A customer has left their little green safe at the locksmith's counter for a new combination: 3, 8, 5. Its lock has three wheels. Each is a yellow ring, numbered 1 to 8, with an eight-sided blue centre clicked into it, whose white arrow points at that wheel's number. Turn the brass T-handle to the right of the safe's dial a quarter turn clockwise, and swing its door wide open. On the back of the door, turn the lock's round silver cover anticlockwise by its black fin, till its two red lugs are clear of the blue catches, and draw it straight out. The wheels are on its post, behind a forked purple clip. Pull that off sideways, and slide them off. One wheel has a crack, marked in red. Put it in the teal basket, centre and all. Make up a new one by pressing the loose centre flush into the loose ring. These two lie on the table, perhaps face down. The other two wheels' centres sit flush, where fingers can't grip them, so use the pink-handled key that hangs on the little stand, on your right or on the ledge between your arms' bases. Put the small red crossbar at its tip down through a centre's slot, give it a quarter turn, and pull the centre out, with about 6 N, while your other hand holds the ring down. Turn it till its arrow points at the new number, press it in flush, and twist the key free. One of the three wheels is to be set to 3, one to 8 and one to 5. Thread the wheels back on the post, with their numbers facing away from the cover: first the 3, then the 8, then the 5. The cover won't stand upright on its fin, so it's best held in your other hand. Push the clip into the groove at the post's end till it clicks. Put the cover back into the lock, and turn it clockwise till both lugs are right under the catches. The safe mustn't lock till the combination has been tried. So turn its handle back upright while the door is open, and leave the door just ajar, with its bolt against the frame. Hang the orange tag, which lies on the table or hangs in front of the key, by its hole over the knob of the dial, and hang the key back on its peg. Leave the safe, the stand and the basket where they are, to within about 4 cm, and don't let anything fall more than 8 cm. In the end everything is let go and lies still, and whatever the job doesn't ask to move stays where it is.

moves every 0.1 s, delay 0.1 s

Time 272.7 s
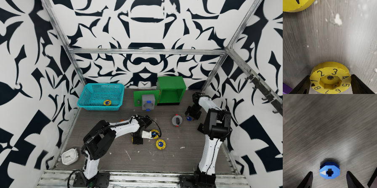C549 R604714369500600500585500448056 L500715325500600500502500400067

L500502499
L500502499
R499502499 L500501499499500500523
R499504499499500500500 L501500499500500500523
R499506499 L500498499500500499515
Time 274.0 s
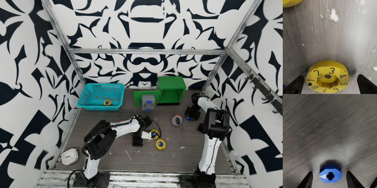C549 R603717368500600497585499448056 L499711324500600499502499400089

R500503500 L448446497511472481500
R501503500 L436453496512465479500
R500503500 L440455501515463476500
R500503499 L447456504517464474500
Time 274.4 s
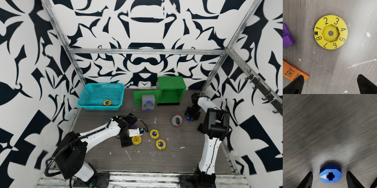C549 R603717368500600497585499448056 L478698321514598511532506405089

R500503499 L447457504517464474500
R500503499 L446457503517465474500
R500503498 L445458502516466474500
R500503498 L445459499516467475500
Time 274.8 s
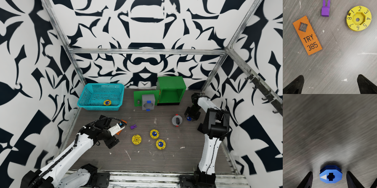C549 R603717368500600498585499448056 L457688322527589536568509427089

R500503498 L445460496515469475500
R500503498 L468471494510482482500
R500503498 L492482494507494488500
R500503498 L511489496504504493500
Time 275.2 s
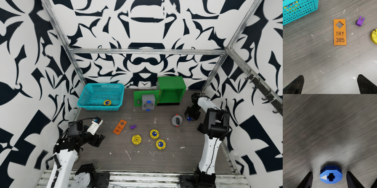C549 R603717369500600498585499448056 L441680322528579555588502453089

R500503497 L509491497504503496500
R500503497 L505490499504502498500
R500503497 L504490499504502498500
R500503497 L503490499504501498500
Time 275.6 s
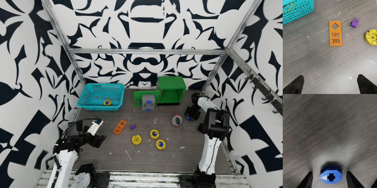C549 R603717369500600498585499448056 L442680322531579554587499451089

R500503497 L503490499504501499500
R500502498 L502490500504501499500
R500502498 L502490500504500499500
R500501498 L502490500504500499500
R500501498 L502490500504500499500
R500502498 L502490500504500499500
R500502498 L502490500504500499500
R500502498 L502491500503500499500
R500502498 L501492500503500499500
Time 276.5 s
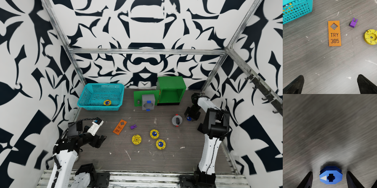C549 R603717368500600498585499448056 L443679322532578554587499450089

R500501498 L501494501
L500495501
L500495501
L500495501
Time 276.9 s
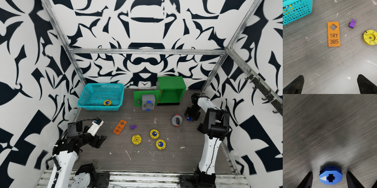C549 R603717368500600498585499448056 L443679321532578554587499450089

L500495502
L500495502
L500495502
L500495502
L500495502
R500499499 L500495502
R500497499501500500500 L499495502
R500497499 L499496502
R500497499 L499496502
R500497499 L499497501
R500497499 L499497501
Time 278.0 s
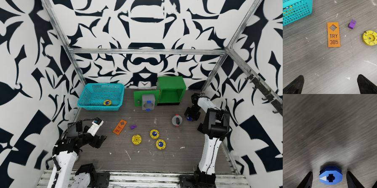C549 R603717368500600498585499448056 L443679321533577554586499450089

R500497499500500500468 L499497501
R500497499500500500468 L499497501
R501497498500500499483 L499497501
R501497498500500499491 L499498501
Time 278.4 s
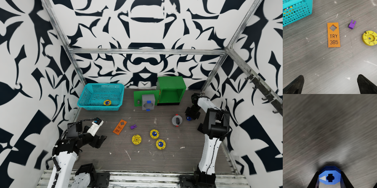C549 R603717368499600498585500448034 L443678321533577555586499450089

R501497498500500499491 L499498501
R501497498500500499491 L499498501
R501484498 L499498501
R501471498 L499498501
R498458497 L499498501
R497445501502498499490 L499498501
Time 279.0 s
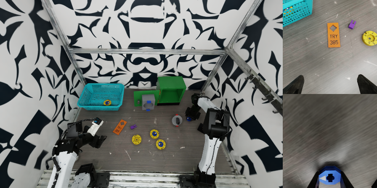C549 R602716366498600494585498447034 L443678321533577555586499450089

R485435500506490499490
R475431495508483499490
R465433488508477499490
R460438484508474499490
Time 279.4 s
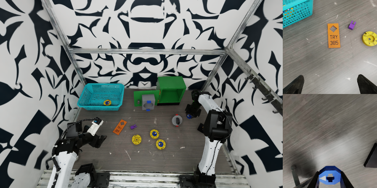C549 R596700366499600500590501457034 L443678322533577555586499450089

R456453478504469499490
R452464475502465499490
R447477473500460499490
R443484471499457499490
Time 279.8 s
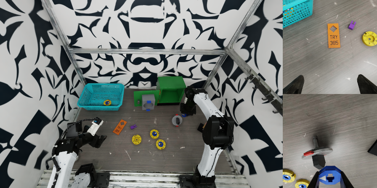C549 R579690359499600501599501489034 L443678322533577555586499450089

R442488471499456499490
R442488472500455499490
R445490474502459500490
R447491475504462501490
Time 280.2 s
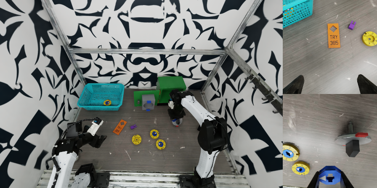C549 R559690350500600497594501533034 L443678322533577555586499450089

R450493478505467502490
R450494482507470503490
R450496485508472505490
R450497486509473505490
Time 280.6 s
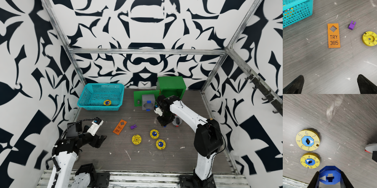C549 R542693341501600496579502562033 L443678322533577555586499450089

R449497486509473506490
R447496487509473506490
R446497487508473506490
R446499487508473506490
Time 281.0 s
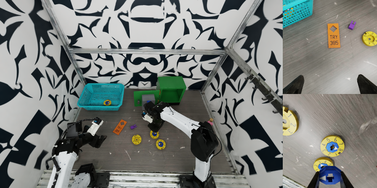C549 R526694333498600500559501581033 L443678322533577555586499450089

R445503488507473506490
R443505489506473505490
R441505490506473506490
R439503489507473506490
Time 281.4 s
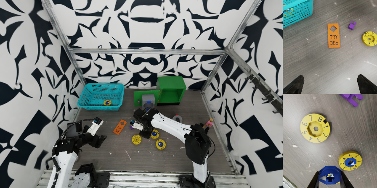C549 R510698326496600502535500594033 L443678322533577555586499450089

R457498496506481506490
R473495503505489505490
R487492508504495504490
R491491512503497504490
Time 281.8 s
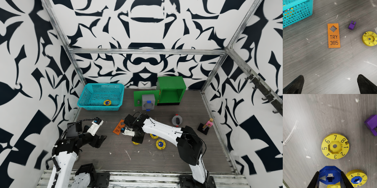C549 R501700322493600503520498598033 L443678322533577555586499450089

R491491511503498504490
R491491511503498504490
R492492510503498504490
R492492510503498504490
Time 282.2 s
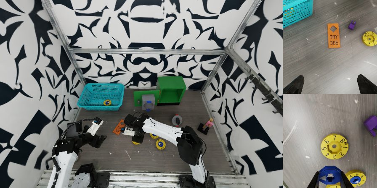C549 R501700323493600503519498598033 L443678322533577555586499450089

R491492510503499504490
R492492510503499503490
R492492510503499503490
R492492510503499503490
R492492509503499503490
R492492509502499503490
R494494508502499503490
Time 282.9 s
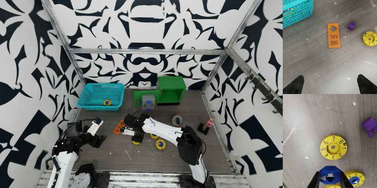C549 R500699324492600505519497598033 L443678322533577555586499450089

R496496506
R496497506
R496497505
R496497505
R496497505
R496497505
R496497505
R496497505
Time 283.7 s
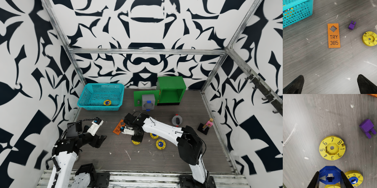C549 R500698324491599505519496598033 L443678322533577555586499450089

R497498504
R497499503
hold
hold
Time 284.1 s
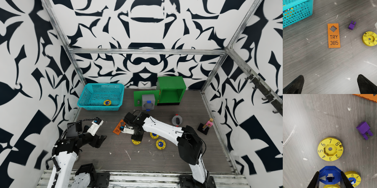C549 R499698326490599506518496598033 L443678322533577555586499450089

hold
hold
R498509501498500497490
R497518502497500495490
R497524502495499492490
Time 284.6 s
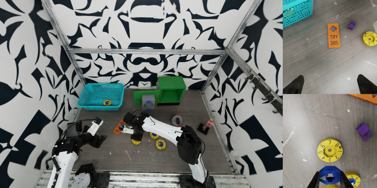C549 R498700327490599506518496598033 L443678322533577555586499450089

R501525499494499491490
R502518498495499492490
R504513497496500494490
R505509496497500496490
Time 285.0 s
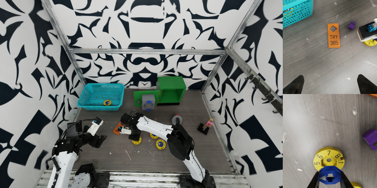C549 R496707328497600501517499598033 L443678322533577555586499450089

R505509496497500496490
R505508496498500497490
R505509496498500497490
R505510497499500497490
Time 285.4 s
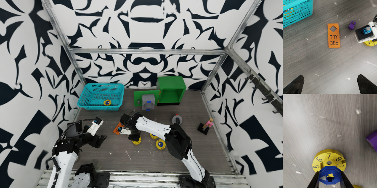C549 R496709328498600500517500598033 L443678322533577555586499450089

R505512497
R505511496
R506510495
R506508495498500497490
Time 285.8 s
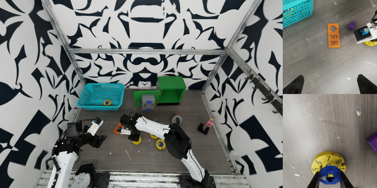C549 R496710328498600501517500598033 L443678322533577555586499450089

R507507495498500497490
R507507495498500497490
R507506495498500497490
R506506495498500497490
R507506495498500497490
R507506495498500497490
R507506495498500498490
R507506495498500498490
R507506495498500497490
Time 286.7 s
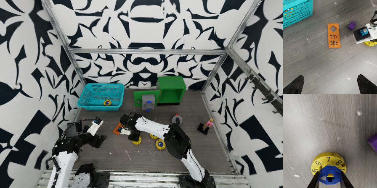C549 R496711328498600501517500598033 L443678322533577555586499450089

R507505495498500497490
R507505495498500497490
R507505495498500497490
R507505495498500497490
R507505495498500497490
R507505495498500497490
R506504495
R505503496
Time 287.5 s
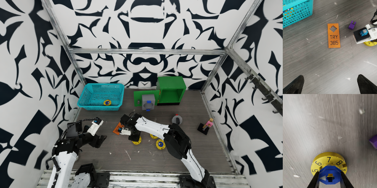C549 R497712327499600500517500598033 L443678322533577555586499450089

R503502498
R502501498
R502501499
R502501499
R502501499
R502501499
R502501499
R501501499
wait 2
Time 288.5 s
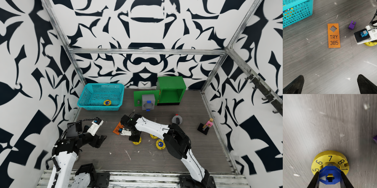C549 R497712327501600499517501598033 L443678322533577555586499450089

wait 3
R500501500
R500502500
R500504500
R499505500500500499490
R498506501
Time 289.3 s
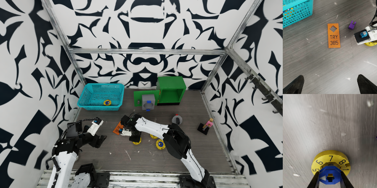C549 R498713327502600498517501598033 L443678322533577555586499450089

R497506502
R496504502500500500490
R496504502
R496504502
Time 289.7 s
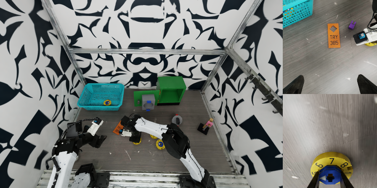C549 R498714326503600497517502598033 L443678322533577555586499450089

R496504502
R496504502
R496504502
R496503502
R496503502
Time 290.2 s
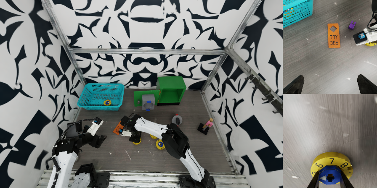C549 R498714326504600497517502598033 L443678322533577555586499450089

R496503502
R496503502
R496503502
R496503502
R496503502
R496503502
R497502502
R497500502
R498499502
R499497502
R499497502
R499497502
R498497502
R499497502
R499497502
R499497502
R499497502
R499497502
R499497502
R499497502
R499497502
R498497502
R499497502
R499497502
R499497502
R499497502
R498497502
R498497502
R499497501
R499497501
R499498501
R499498501
R499498501
R499497501
R499497501
R499498500
R499497500
R499497500
R499498500
R499497500
R499498500
R499496500
R499494500
R499494500
R499495500
R499496500
R499498500
R499498500
R499498500
R499498500
R499498500
R499498500
R499498500
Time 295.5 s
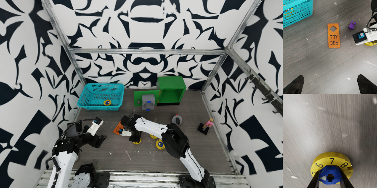C549 R498714327503600497517502598033 L443678322533577555586499450089

R499498500
R499498500
R499498500
R499498500
R499498500
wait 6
R501499499
R501499499
